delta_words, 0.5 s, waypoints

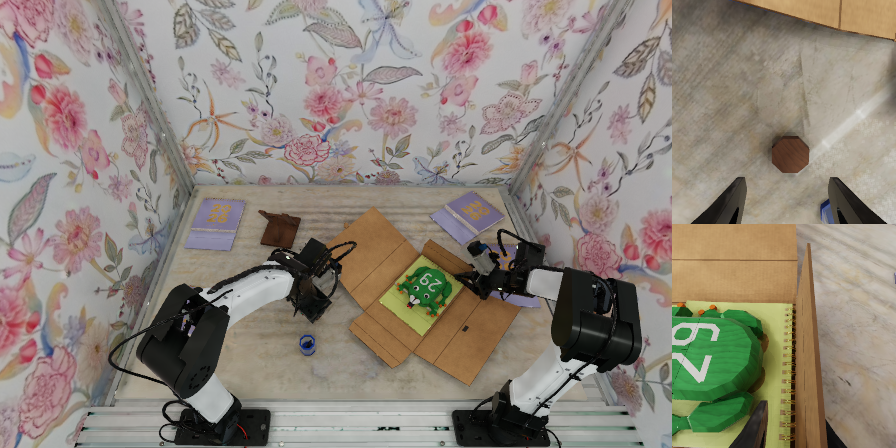R 358 828 507, -61 59 53, 67 2 74, 26. L -54 819 404, 16 97 18, 71 1 -70, 57. Camera 878, 1 77 64, 100 -1 0

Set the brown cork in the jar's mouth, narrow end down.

R tipaway 0 close 1 L right 3 down 41 near 1 cw 1 tipright 1 open 1
